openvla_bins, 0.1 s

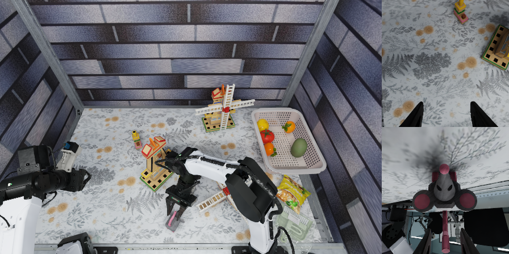R -61 317 762, -34 93 16, 86 37 -34, 33. L -382 166 729, 10 9 99, 98 14 -12, 57. Camera 874, 0 -64 -77

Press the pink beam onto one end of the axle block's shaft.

128 127 128 128 128 128 91 128 128 128 128 128 128 156
